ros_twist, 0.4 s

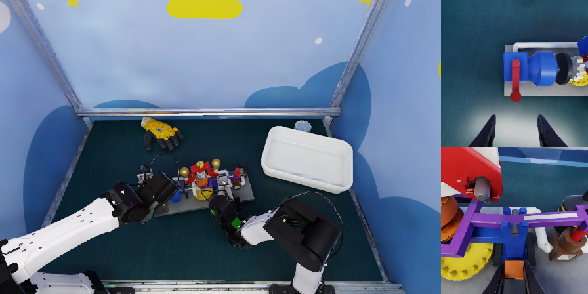R 336 -67 52, 88 15 -45, 17 -99 0, 19. L 253 150 157, 56 10 -82, 16 -99 0, 46. Camera -125 -58 883, 64 -1 -77, -1 -100 0

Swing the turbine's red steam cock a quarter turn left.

right_twist: {linear: {x: 0.002, y: -0.001, z: -0.009}, angular: {x: 0.00, y: 0.00, z: 0.00}}
right_gripper: {position: 0.016}
left_twist: {linear: {x: 0.000, y: 0.000, z: 0.000}, angular: {x: 0.00, y: 0.00, z: 0.00}}
left_gripper: {position: 0.046}
